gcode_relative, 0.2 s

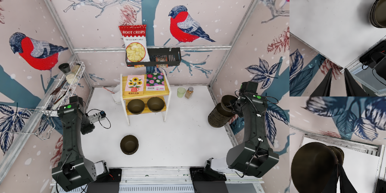R 289 -493 270, 31 -47 -82, -95 -24 -22, 4. L 208 382 221, 13 7 -99, -80 -58 -15, 29. Camera -119 51 897, 64 1 -77, -1 -100 -2

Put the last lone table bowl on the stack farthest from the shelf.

T1 G91 G1 X0.7 Y0.2 Z-2.7 A0.0 B0.0 C0.0 S0.0
T2 G91 G1 X0.0 Y0.0 Z0.0 A0.0 B0.0 C0.0 S29.2
